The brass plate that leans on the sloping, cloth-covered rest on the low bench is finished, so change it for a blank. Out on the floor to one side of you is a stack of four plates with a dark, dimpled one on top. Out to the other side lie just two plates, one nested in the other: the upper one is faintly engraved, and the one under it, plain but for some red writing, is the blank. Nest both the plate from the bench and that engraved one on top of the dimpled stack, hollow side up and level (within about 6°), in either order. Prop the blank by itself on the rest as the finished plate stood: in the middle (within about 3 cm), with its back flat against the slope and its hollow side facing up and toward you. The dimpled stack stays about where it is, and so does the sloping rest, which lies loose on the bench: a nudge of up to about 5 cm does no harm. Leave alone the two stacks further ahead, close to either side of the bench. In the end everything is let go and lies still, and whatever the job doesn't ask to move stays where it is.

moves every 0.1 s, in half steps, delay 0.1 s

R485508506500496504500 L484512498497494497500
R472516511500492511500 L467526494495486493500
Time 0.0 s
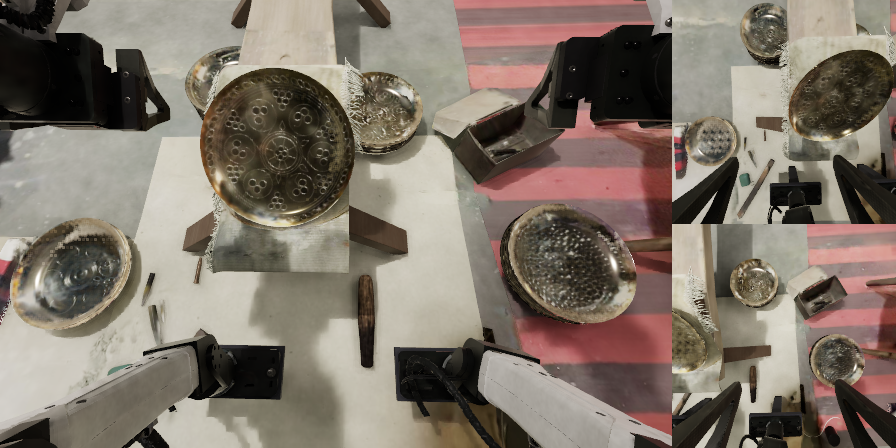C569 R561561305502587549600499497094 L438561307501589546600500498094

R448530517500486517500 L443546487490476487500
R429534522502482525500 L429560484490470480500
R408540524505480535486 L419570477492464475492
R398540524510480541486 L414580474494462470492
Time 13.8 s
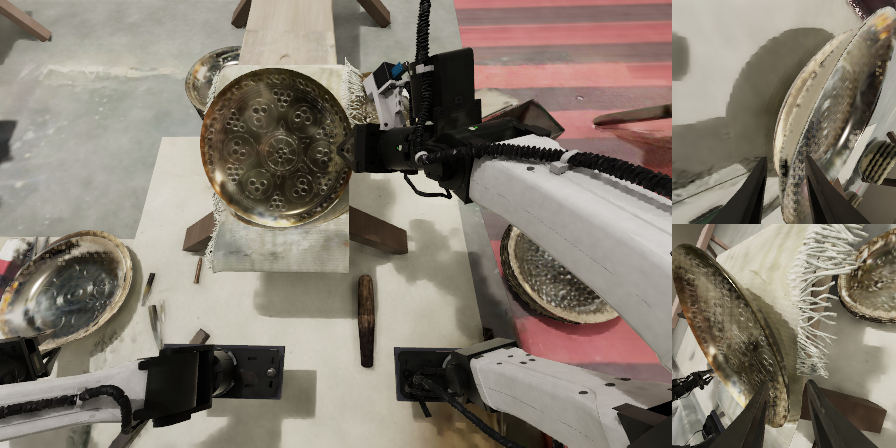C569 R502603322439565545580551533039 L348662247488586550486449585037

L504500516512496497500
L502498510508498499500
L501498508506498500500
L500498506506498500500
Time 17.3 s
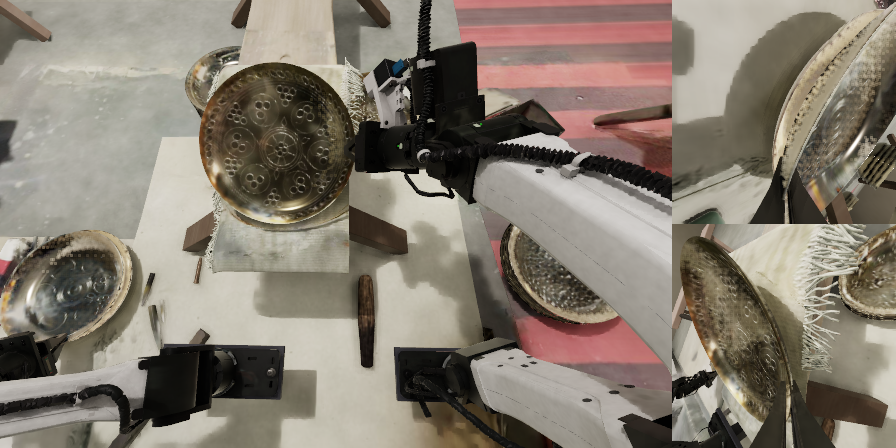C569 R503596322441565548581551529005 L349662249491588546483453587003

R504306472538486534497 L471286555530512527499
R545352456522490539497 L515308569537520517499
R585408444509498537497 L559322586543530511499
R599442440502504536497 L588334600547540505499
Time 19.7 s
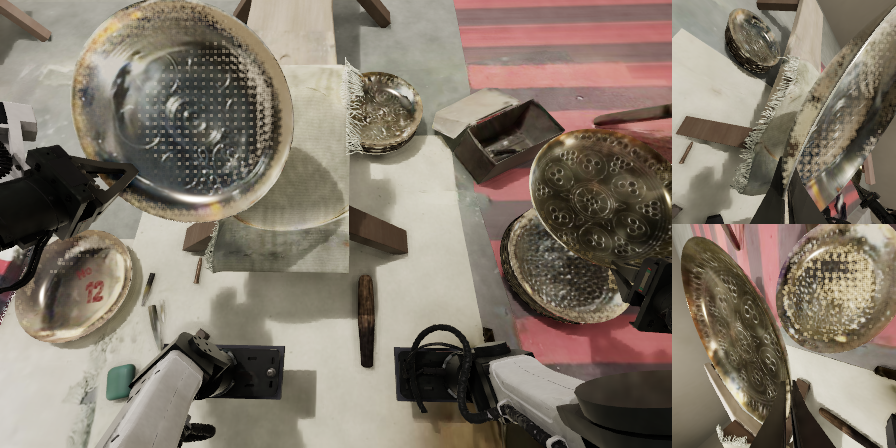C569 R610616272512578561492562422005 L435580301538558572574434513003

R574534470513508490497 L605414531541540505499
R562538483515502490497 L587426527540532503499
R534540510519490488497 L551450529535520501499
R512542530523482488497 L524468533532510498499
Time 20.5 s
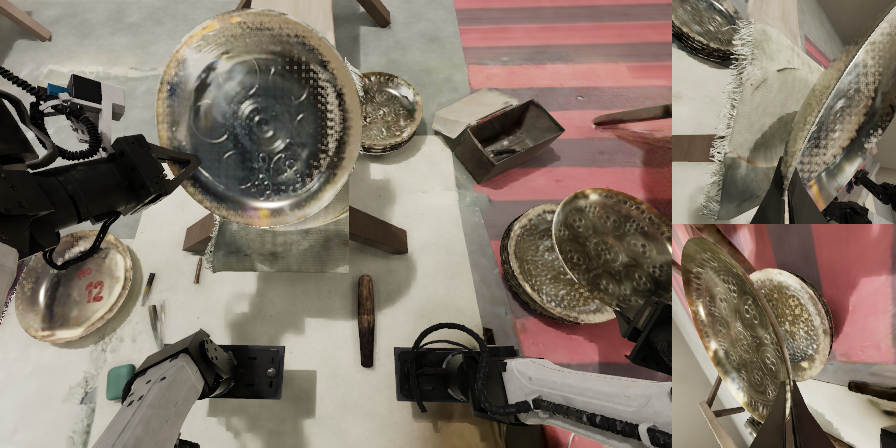C569 R621632261518583553475556421005 L448583305548558566577437499003

R488482546527474487497 L515426520535510495499
R486482545528474489497 L515424520535510495499
R484484545528474489497 L516426517535510495499
R484484545528474489497 L516426517535510495499
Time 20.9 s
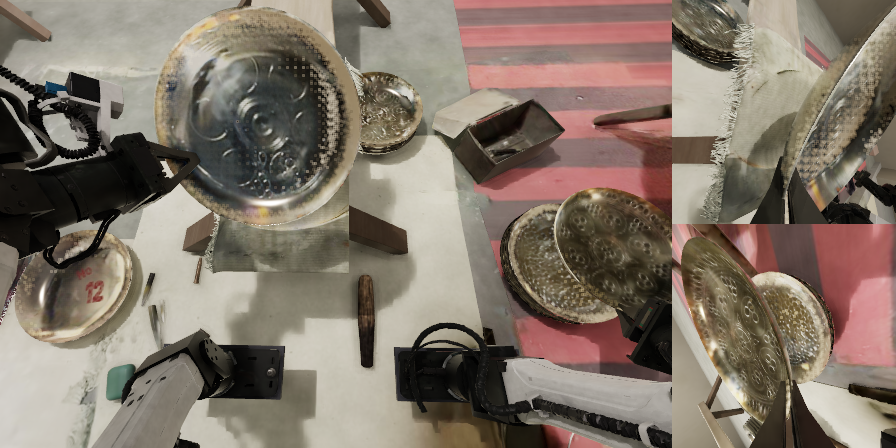C569 R621632261519583553476556421005 L448583306548558566578437499003

R484484545526474489497 L516426517535510495499
R484484545526474489497 L516426517535510495499
R482484546527474491497 L516426517535510495499
R483484544527474491497 L516426517534510493499
R483484544527474491497 L516426517532510494499
R484484545527474491497 L518426517532510494499
R482484546527474491497 L518426517532510494499
R482484546527474491497 L517426515534510493499
R500500500500500500497 L500500500500500500499
hold
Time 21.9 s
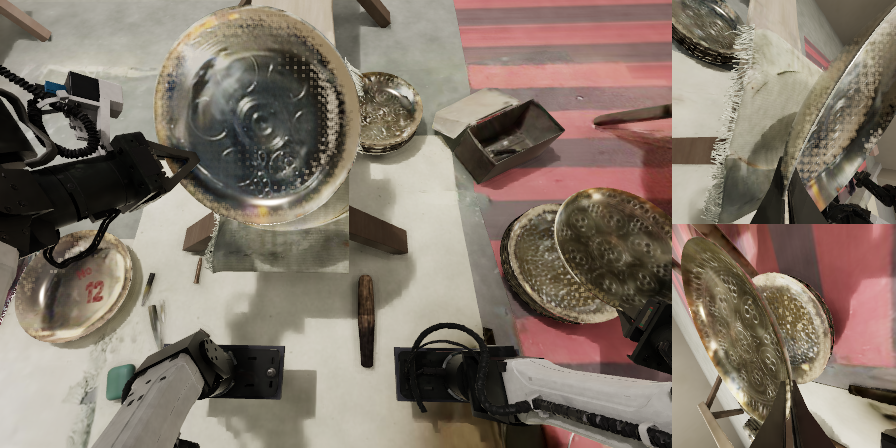C569 R622633259520585549472553420005 L447585306546560565578438502003

R500498504 L503494501
R496488521513486495497 L510470503512504497499
R493484535519480492497 L516448508522508495499
R492482540520476492497 L520440511526510494499
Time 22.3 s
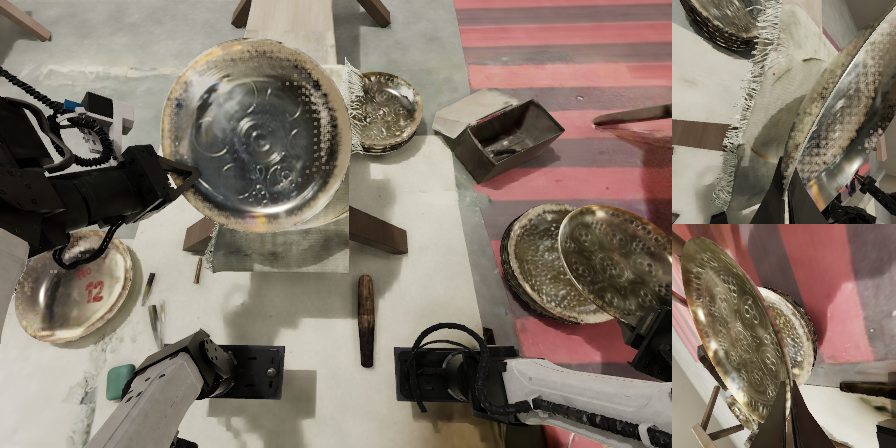C569 R623634256521588543466548419005 L445591304543566561579440510003

R493482542520476492497 L520440511527510493499
R491482542520476492497 L520440511527510493499
R491480542522474491497 L520440513527510493499
R491480542522474491497 L522440513527512493499
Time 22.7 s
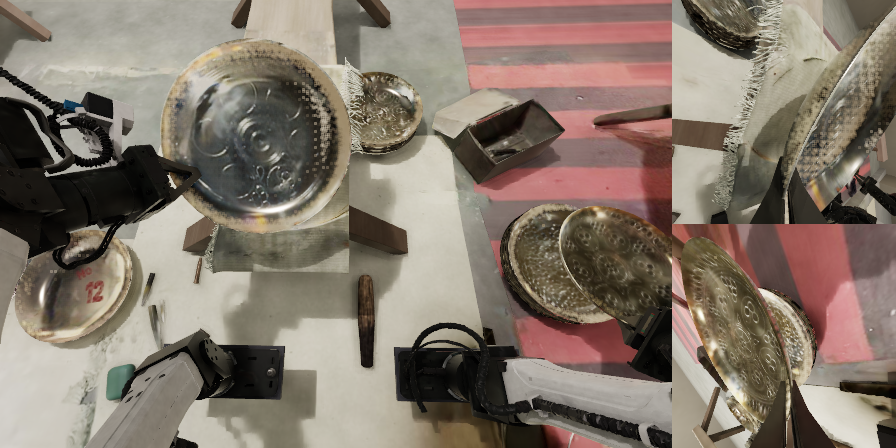C569 R623634255521588542465547419005 L445591304542566561579440510003

R491480542522474491497 L520440513527512493499
R491492547524468490497 L522446521530512494499
R491502551527462491497 L524454531534514493499
R487516557530454490497 L526464548539516495499
R487524564535446486497 L526466563546516496499
R488520567540442482497 L521458567549514498499
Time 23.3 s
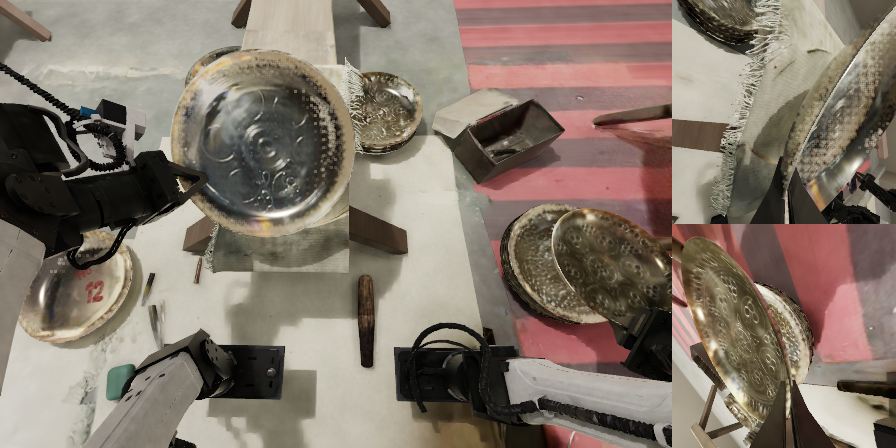C569 R621640256515589543467546417005 L448596306545567560579440507003

R490518571545440478497 L516448567549512498499
R489514569547444477497 L510440561548510496499
R487512570547446477497 L508440557546510496499
R490508565543454478497 L510444550541510494499
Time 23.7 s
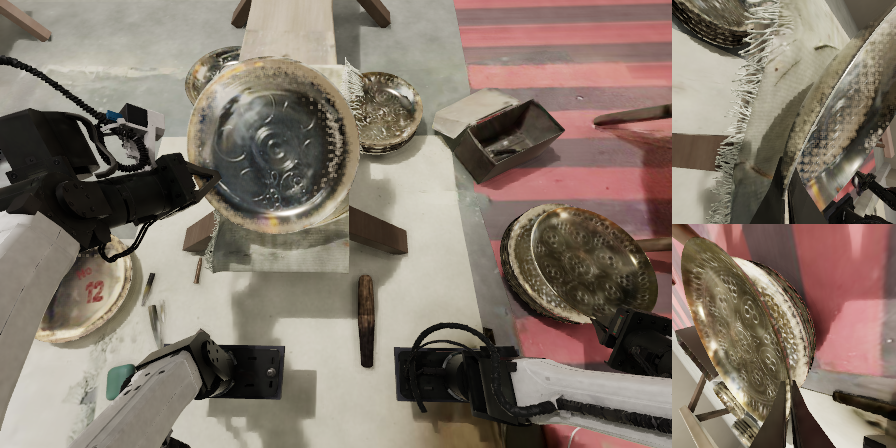C569 R620647258510586549480550416005 L448601310545564562580440503003

R490508560542460481497 L512446547539510495499
R489508558540466482497 L514446544538510493499
R486510555539468484497 L511446543538510493499
R483510554538472487497 L511446543538508493499
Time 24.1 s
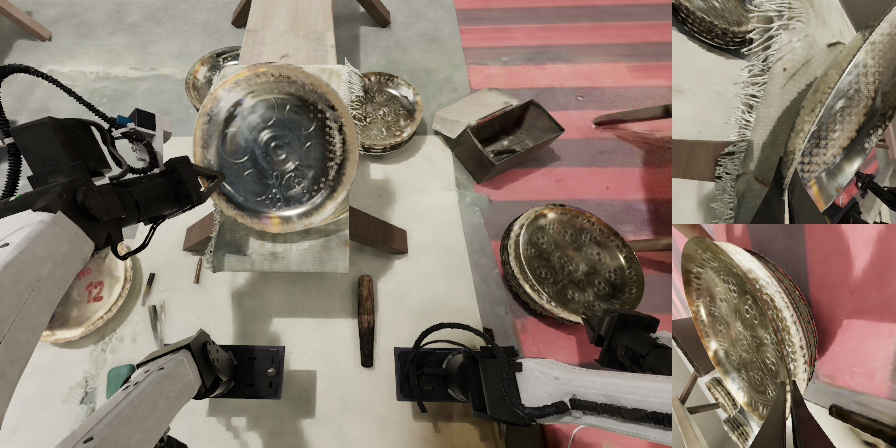C569 R622653259510585552486552416005 L448605311546564562580440503003

R479512554539472489497 L511446543539508495499
R462518539527474498497 L506460530528506500499
R446528522513478506497 L499476518519502503499
R434534507502480510497 L494490507509500505499
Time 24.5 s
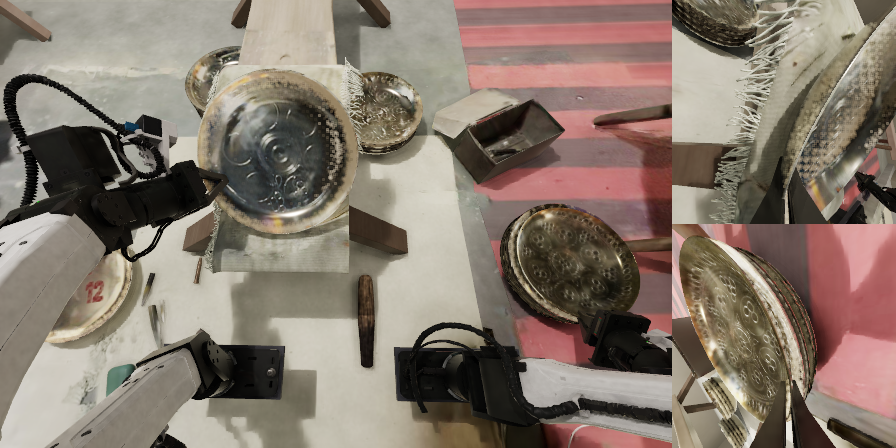C569 R622656259511584554489555417005 L448608312545563563580440502003

R422544495492482518497 L490506496499498509499
R421542497492482518497 L490506496499498509499
R422540499494480517497 L490506497499498509499
R422540499494480517497 L490504497501498508499
R422540499494482517497 L490504497501498508499
R422540499494482517497 L490504497501498508499
R422540499494480517497 L490504497501498508499
R421540497494482517497 L490504497501498508499
R421540497494480517497 L490504497501498508499
R422540499494480517497 L492504497501500508499
R421540497495482519497 L494504496501500508499
R421540497495482519497 L495504498500500506499
R421540497495482519497 L495502498500500506499
R421540497495482519497 L494502496500500506499
R422540499494482517497 L495502498500500506499
R422540499494480517497 L495502498500500506499
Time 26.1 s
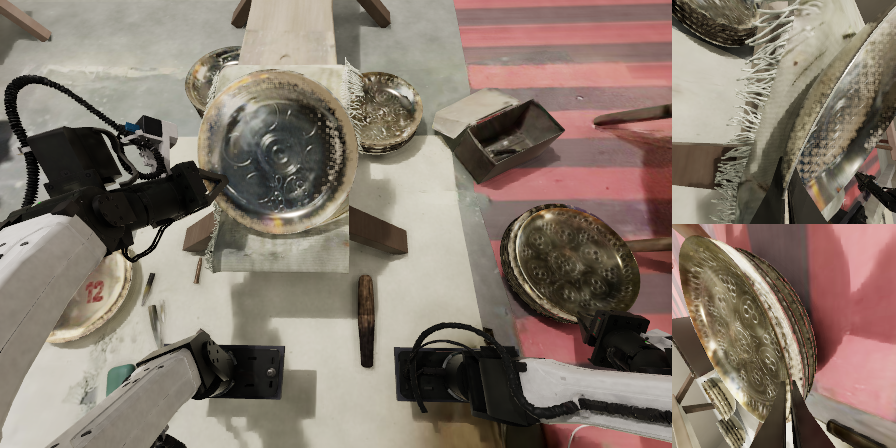C569 R622657260512583554489555417005 L448608312545563563580440502003

R426538498494482517497 L495502498500500506499
R425538496495482519497 L495502498500500506499
R425538496495482519497 L495504498500500506499
R426538498495482519497 L495504498500500506499
R426538498495482519497 L495502498500500506499
R425538496495482519497 L495502498500500506499
R425538496495482519497 L495502498500500506499
R426538498495482519497 L495502498500500506499
R426538498495482519497 L495504498500500506499
R426538498495482519497 L495504498500500506499
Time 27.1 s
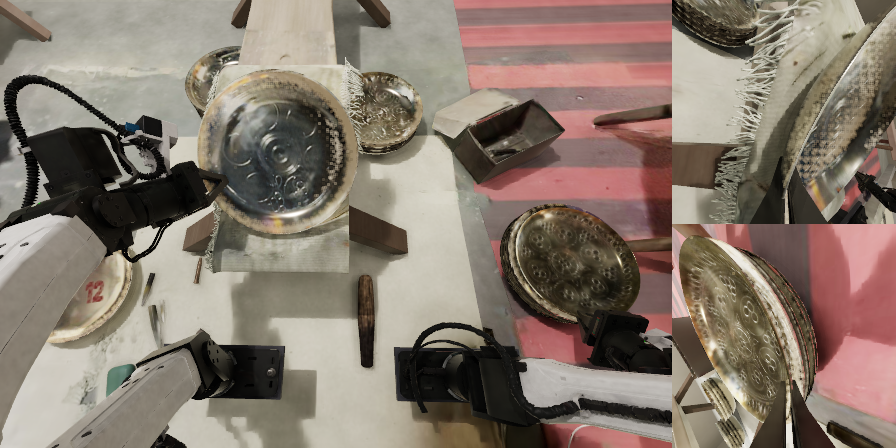C569 R622657260512583554490555417005 L448608312545563563580441502003

R500500500500500500497 L500500500500500500499
hold
hold
R496502500
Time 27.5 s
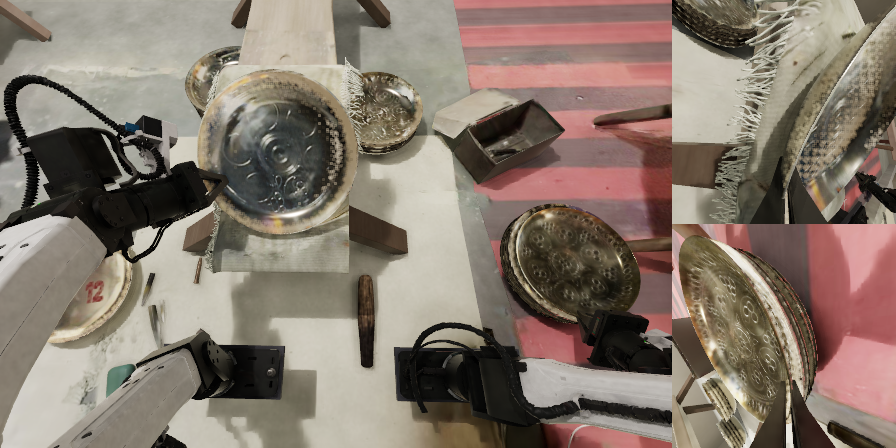C569 R622657260512583554489555417005 L448608312545563563580441502003

R496502500
R496502500500498500514 L500500500500500500529
R496502500500498500512 L500500500500500500529
R496502500500496500509 L503498501501500497519
R493508492492492497500 L508488503501500493500
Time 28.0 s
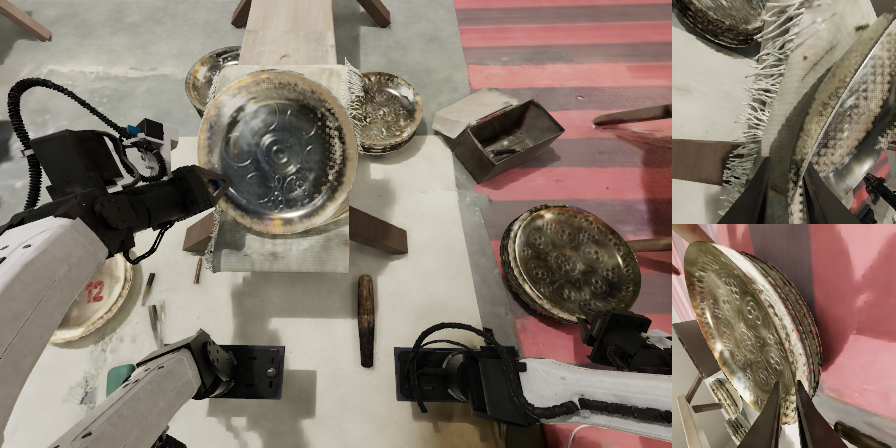C569 R623656261512582556484557420015 L447610311541567562584445504030

R493508492492490497500 L510484504503502490500
R493508492494490496500 L511482506504502488500
R491494484494488496500 L506474498504502488500
R488480475494488496500 L503466490503500486500
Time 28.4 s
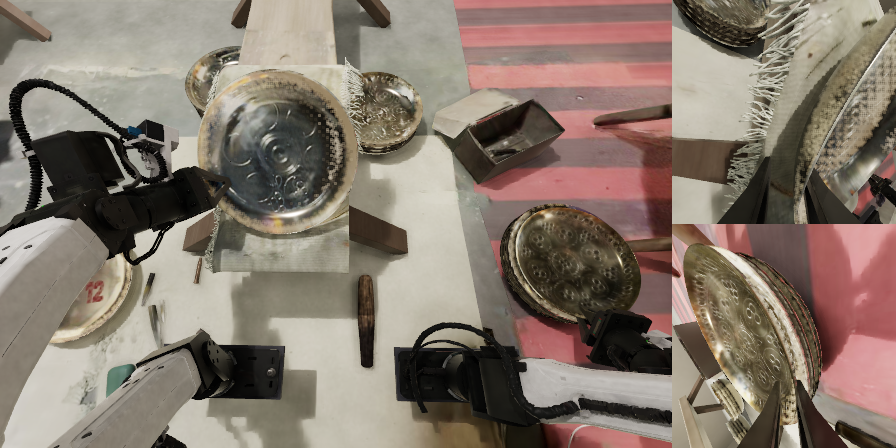C569 R623656261512582556484557420015 L446611311540567562584446503030

R487460462493488494500 L496454480503500486500
R484440450493488494500 L489442474503500486500
R458430493494470491500 L478438468503498486500
R427424555499448492500 L469436465504496488500
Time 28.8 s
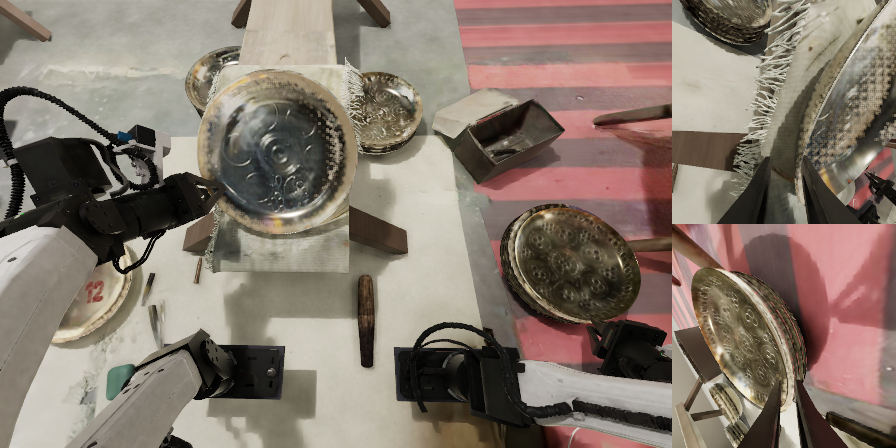C569 R624650252517584551482553417015 L444608306540567562584446505030

R396424605506428493505 L439468460497482488500
R371428619507422497505 L412500458492468490500
R354436609508422499505 L398522455487460488500
R349436600511424500500 L400534454485458484500
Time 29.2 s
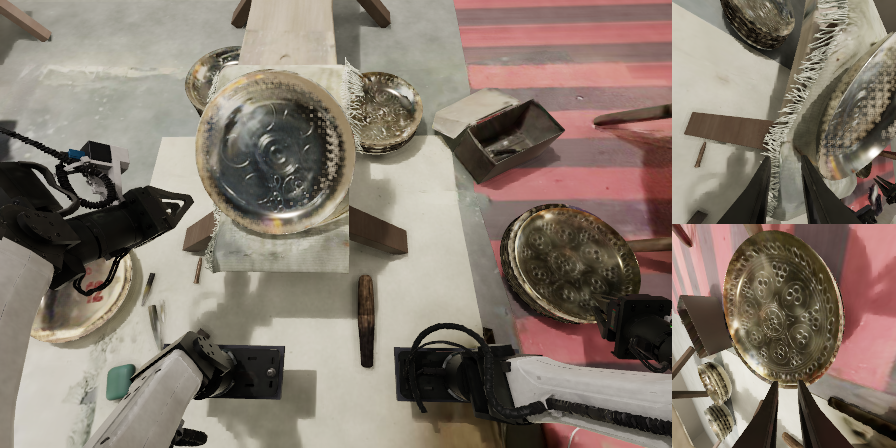C569 R614638268508584553512552415021 L429608298529571565582447521030

R346434593513424499500 L401540447484456481500
R343434587515424500500 L401538443485454478500
R338436581515424500505 L402536438488454475506
R334436574516424502505 L401532437489452474506
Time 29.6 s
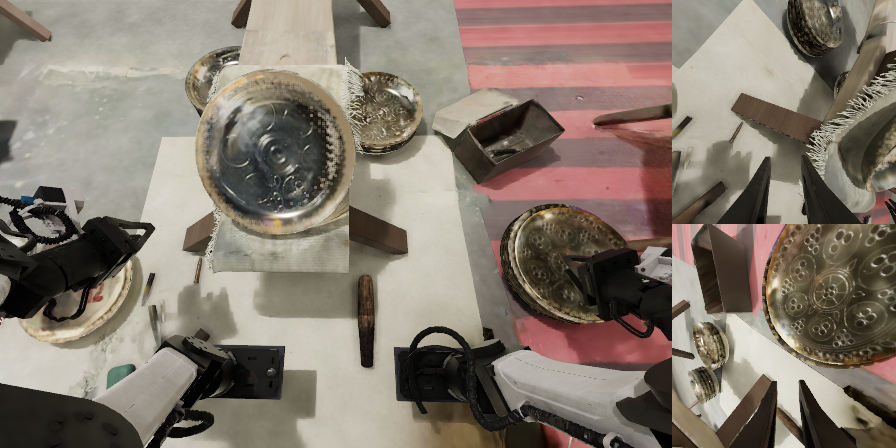C569 R597627283496583555542551425024 L411618287516577561570448548033

R332436566519426503505 L397524438492452475500
R334436559519426503500 L391516438495452476500
R337434551519428503500 L389516435498452475500
R340432548520428503500 L390520432500450474500
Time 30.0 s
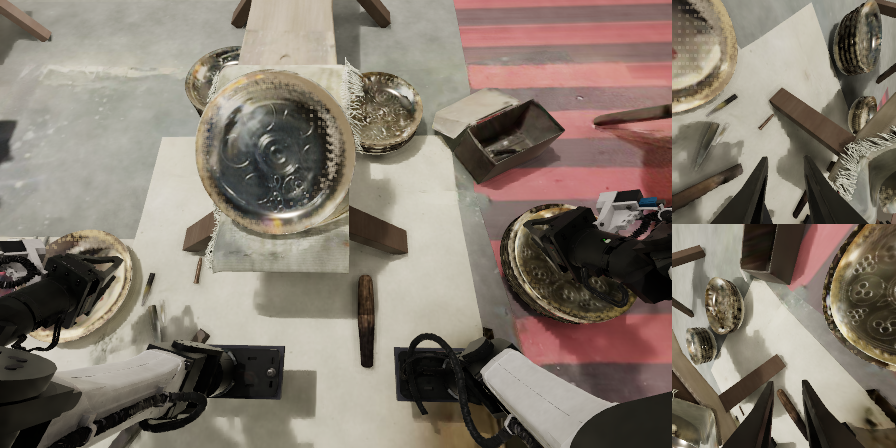C569 R577618294481581555566552446029 L394626273508582557550447569036

R346424545522430502505 L396524430502450473500
R350416546526432500505 L396526430504450472500
R350414539528432500505 L395530428505450474505
R349414533528434500500 L395534426507448474505
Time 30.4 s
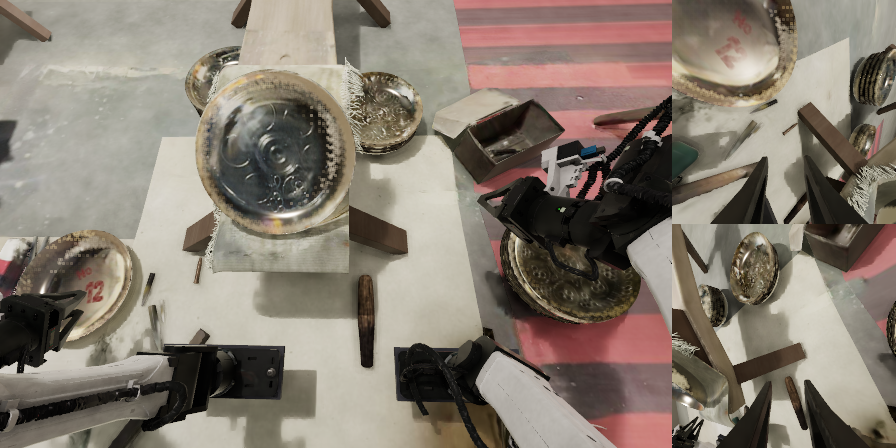C569 R556609303467578554581552474034 L377633259502584555528447580038

R347416523526434500500 L399540427507448475500
R349416516528434500500 L397544427508448477500
R351418506528436500500 L399546427509448479500
R355420498530438499500 L397548427508448484500
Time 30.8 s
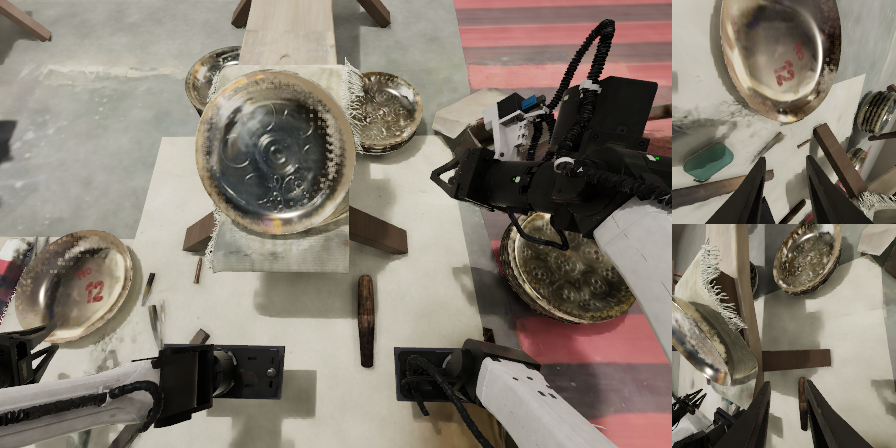C569 R530597307451572548585552509035 L361644243497585552502448585040

R378444502528450500500 L411548445510454487500
R400466508526460500500 L420550463510460492500
R428492520522474500500 L442552500510470494500
R441508530518482501500 L454554525511478495500
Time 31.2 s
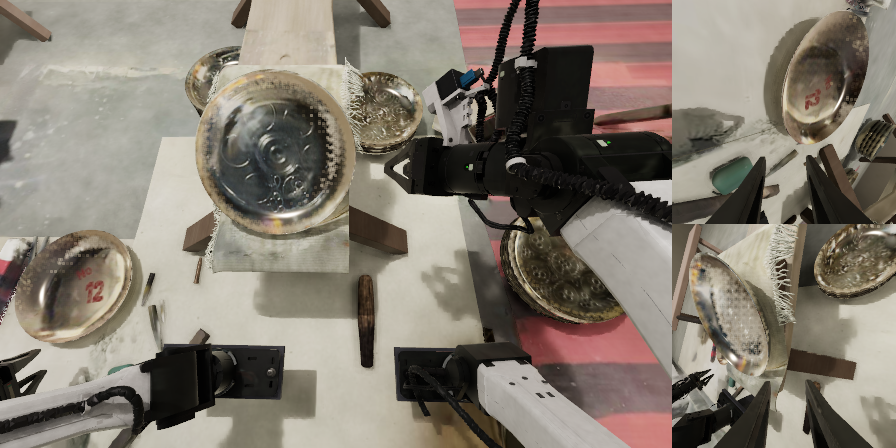C569 R517593308444569545583551525035 L353652236494586551490449585040

R460512525513486501500 L464534530512482497500
R473510513511488500500 L469516525513486499500
R481506501511486500500 L474504521513488499500
R481504497508484499500 L478502515512488497500
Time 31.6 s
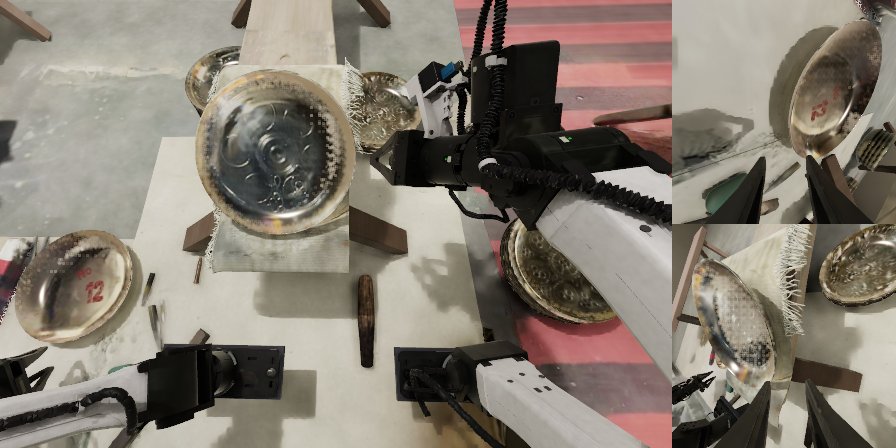C569 R515594312444568548583550525035 L351656238492586550488449585040

R480506493508484499500 L483502516514488497500
R481506490506484500500 L483500516514488497500
R481506490506482500500 L483500516514488497500
R481506490506482500500 L485500517514488497500
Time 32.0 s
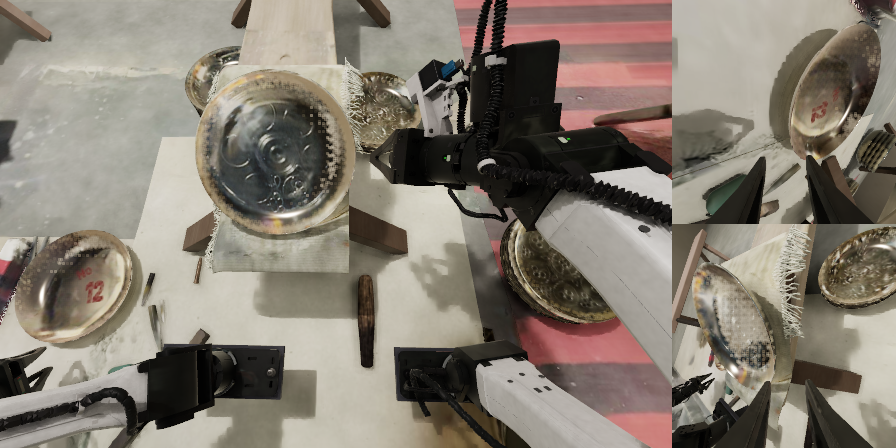C569 R515594312445568548583550525035 L351656238491586550488449585040

R481506490506482500500 L485502517514488497500
R481506490506482500500 L485500517514488497500
R481506490506482500500 L487502516513488495500
R481506490506482500500 L488502518513488495500
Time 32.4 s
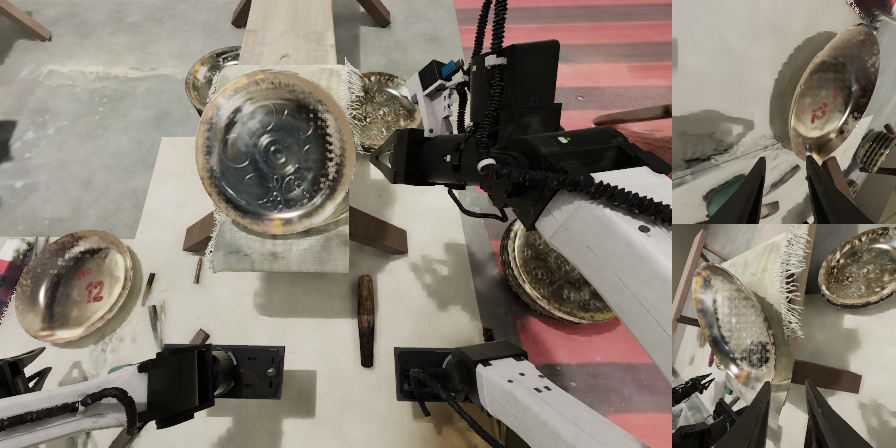C569 R515594312445568548583550525035 L350656237491586550488449585040

R481506490506484500500 L488502518513490495500
R484504492504484500500 L488500518513490495500
R489500494504488500500 L488500518513490495500
R492498497505490502500 L488502518513490495500
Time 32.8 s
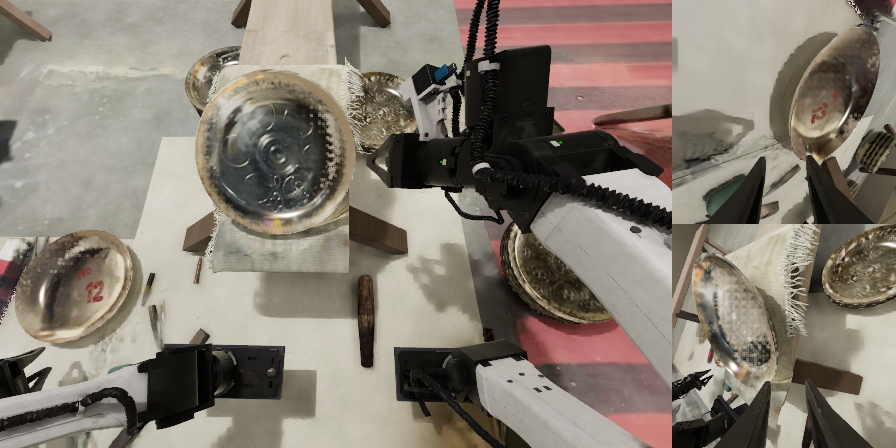C569 R513595311443568547582549529035 L350656237491586550488450585040

R492496497505492502500 L488500518513490495500
R492498497503492501500 L488500518513490495500
R494496496503494501500 L488502518513490495500
R494496496503494501500 L488500518513490495500
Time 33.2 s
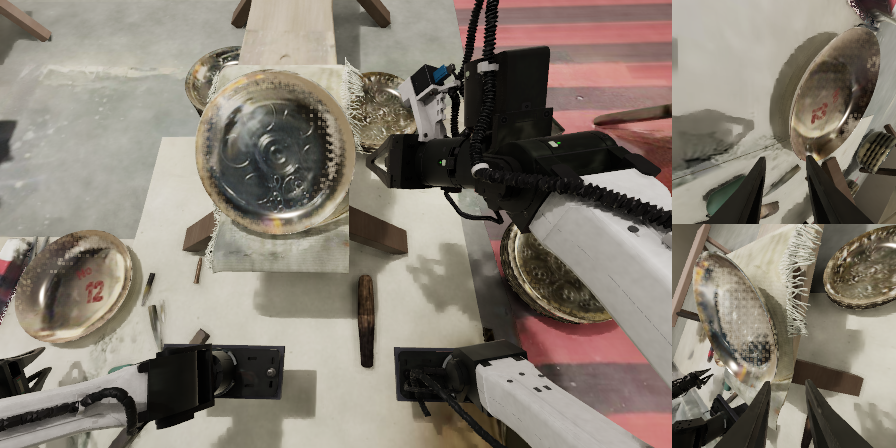C569 R513595311443568547582549529035 L350656237491586549488450586040

R494496496503494501500 L488500518513490495500
R494496496503494501500 L488500518513490495500
R494496496503494501500 L488500518513490495500
R494496496503494501500 L488500518513490495500
R495498498503494501500 L488500518514490497500
R497498499 L489496515512492497500
L490494513511496500500
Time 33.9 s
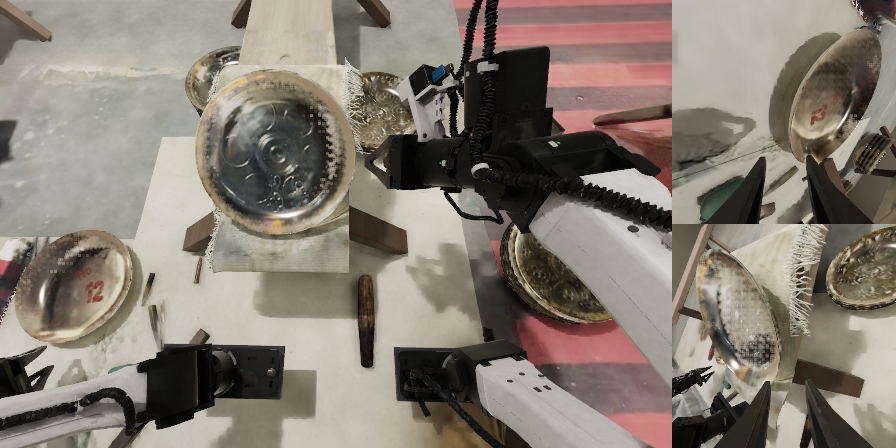C569 R512595311441567546581549532035 L350657238492586551483448584040

L489492511509498501500
L491494510507498501500
L495494509507498501500
L495494509507498501500
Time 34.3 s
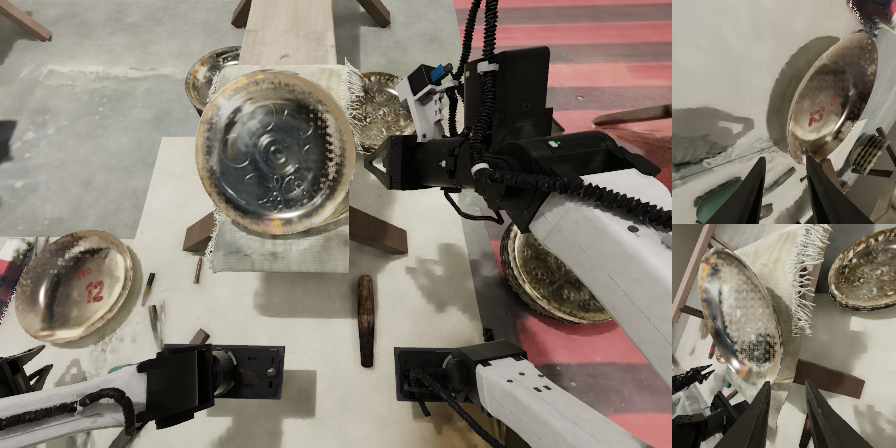C569 R512595311441567546581549533035 L350657238491585551483448584040

L495494509507498501500
L495494509507498501500
L495494509507498501500
L495494509507500501500
L495494509507500501500
L496496506
L496496506
